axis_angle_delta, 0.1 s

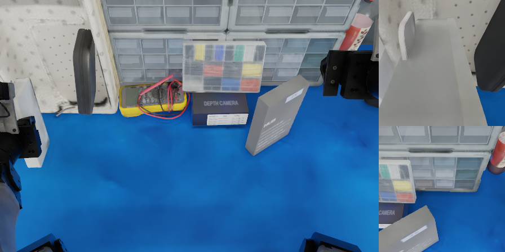R 273 -274 317, 84 1 -55, 0 -100 -1, 92. L 283 329 152, 89 8 -44, 7 -100 -3, 25. Camera -126 3 704, 58 -1 -81, -1 -100 1

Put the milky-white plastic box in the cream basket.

right position: 0.0 0.0 0.0; rotation: -0.38 -0.85 0.36 0.1
left position: 1.8 1.4 3.4; rotation: 0.07 -0.98 0.19 10.6; gripper: 0.0
